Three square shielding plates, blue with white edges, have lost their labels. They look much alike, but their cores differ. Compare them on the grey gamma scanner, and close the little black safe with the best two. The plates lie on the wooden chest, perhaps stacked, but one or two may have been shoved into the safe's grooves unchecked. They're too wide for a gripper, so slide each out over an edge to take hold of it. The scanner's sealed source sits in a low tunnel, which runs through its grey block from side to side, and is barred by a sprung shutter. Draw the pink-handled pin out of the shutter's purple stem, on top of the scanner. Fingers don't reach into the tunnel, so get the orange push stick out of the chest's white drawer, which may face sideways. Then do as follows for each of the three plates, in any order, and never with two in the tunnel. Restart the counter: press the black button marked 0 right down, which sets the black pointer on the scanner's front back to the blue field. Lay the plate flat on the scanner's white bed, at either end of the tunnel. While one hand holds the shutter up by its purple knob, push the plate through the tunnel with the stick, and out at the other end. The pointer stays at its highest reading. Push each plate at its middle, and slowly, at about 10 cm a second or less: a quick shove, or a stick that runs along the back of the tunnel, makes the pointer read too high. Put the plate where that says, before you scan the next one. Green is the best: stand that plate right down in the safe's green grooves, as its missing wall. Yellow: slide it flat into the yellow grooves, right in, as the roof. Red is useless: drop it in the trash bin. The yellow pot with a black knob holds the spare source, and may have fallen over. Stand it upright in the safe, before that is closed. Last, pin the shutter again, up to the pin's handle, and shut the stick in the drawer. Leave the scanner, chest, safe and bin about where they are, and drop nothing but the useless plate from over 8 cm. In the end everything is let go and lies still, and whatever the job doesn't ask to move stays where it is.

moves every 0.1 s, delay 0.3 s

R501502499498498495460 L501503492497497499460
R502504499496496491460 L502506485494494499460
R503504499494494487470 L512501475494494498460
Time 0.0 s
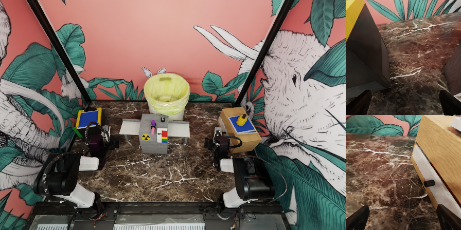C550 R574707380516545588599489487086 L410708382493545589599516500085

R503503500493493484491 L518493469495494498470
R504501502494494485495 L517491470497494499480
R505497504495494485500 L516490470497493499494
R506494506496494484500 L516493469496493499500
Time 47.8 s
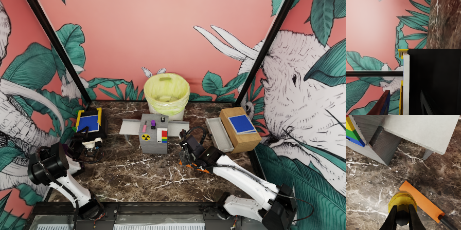C550 R519687343478584550592500539017 L386689382515500599500600500043

R466493513508503506490
R464489516509503507490
R460486517510503507490
R452490516509502507490
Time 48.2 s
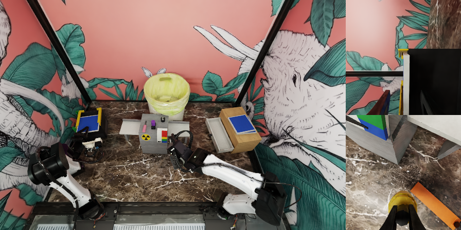C550 R509695341479585548591499541017 L386689382515500599500600500043

R461489515509502507490
R462490515508502507490
R460490515508502507490
R454492514508501506490
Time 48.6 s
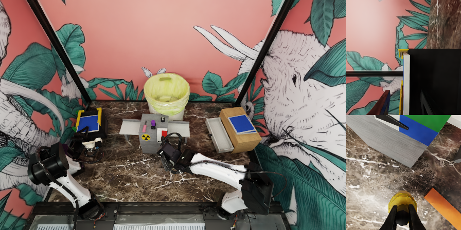C550 R498699341478586547590499544017 L386689382515500599500600500043

R461491513508502506490
R467489514508502506490
R471486515508503506490
R471486515508503506490
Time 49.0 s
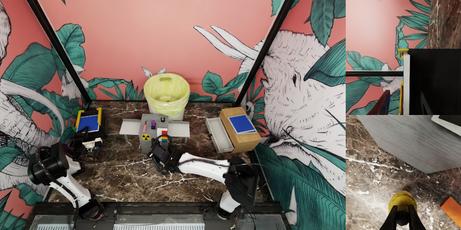C550 R489703340477586545588499547017 L386689382515500599500600500043

R473486514508503506490
R477486513508503506490
R480484513508503506490
R481483514508503506490
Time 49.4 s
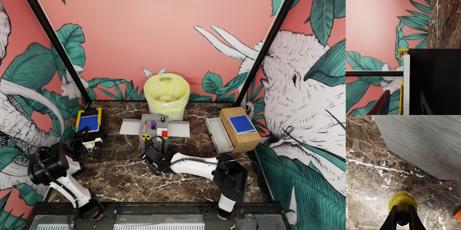C550 R482706341477586545588499548017 L386689382515500599500600500043

R481483514508503506490
R481484514508503506490
R481484513507503505490
R484483513507503505490
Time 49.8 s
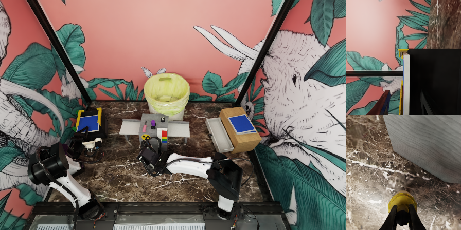C550 R479707341476586545588499548017 L386689382515500599500600500043

R487481513507503505490
R490481512507503505490
R491482512507503505490
R491482512507503505490
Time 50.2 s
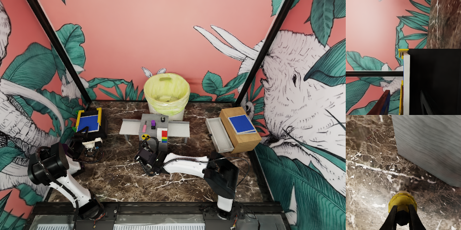C550 R477708341476586545587500549017 L386689382515500599500600500043

R491482512507503505490
R491483511507503505490
R494487508505502504490
R497492504503501502490
R499495501
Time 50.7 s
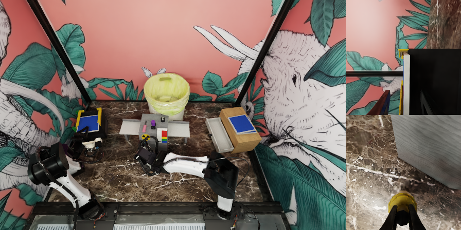C550 R475705343474583549588500547017 L386689382515500599500600500043

R500497500
R500497500
R500498500
R500498499
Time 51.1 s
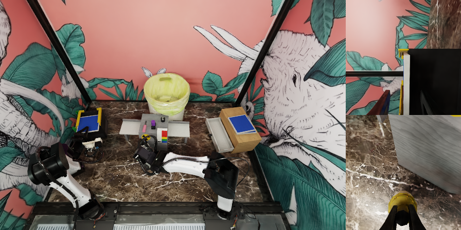C550 R475704344474582550589500546017 L386689382515500599500600500043

R500498499
R500498499
R500498499
hold
R500498500
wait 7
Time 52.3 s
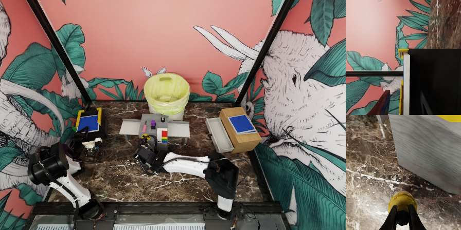C550 R475703344474582551589500546017 L386689382515500599500600500043

R500502499
R499503499
R499506499
R499510498
R498513498
R499517497499500498490
R500520496498500497490
R502523495498500496490
R503526496498500496490
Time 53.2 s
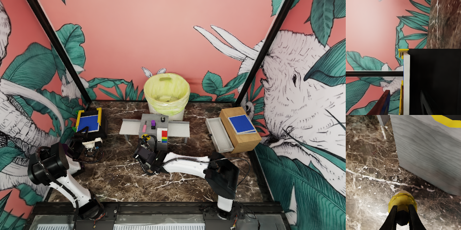C550 R474703344472581551589501547017 L386689382515500599500600500043

R503529495497500495490
R504529496497500495490
R505528496497500495490
R505525495497500495490
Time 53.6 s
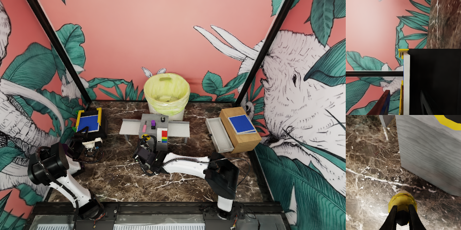C550 R473703344471581551588502547017 L386689382515500599500600500043

R505524496498500496490
R505523496498500496490
R505523496498500495490
R504520496498500496490
